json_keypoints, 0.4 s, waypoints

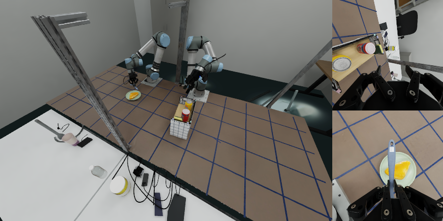R 351 -393 125, 19 17 -97, 84 -54 7, 15. L 545 329 432, 80 -18 -57, 55 -18 82, 80. Camera 1221 500 955, -60 -30 -74, -45 89 1
{"right": {"points": [329.0, -413.2, 241.5, 336.6, -383.8, 124.1, 366.3, -402.7, 126.6]}, "left": {"points": [449.1, 350.1, 501.1, 572.3, 319.9, 472.8, 517.7, 337.8, 391.4]}}

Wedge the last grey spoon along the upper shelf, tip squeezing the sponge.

{"right": {"points": [321.7, -354.8, 257.5, 336.5, -323.2, 142.3, 355.0, -330.3, 144.5]}, "left": {"points": [449.1, 350.1, 501.1, 572.3, 320.0, 472.7, 517.7, 337.8, 391.5]}}
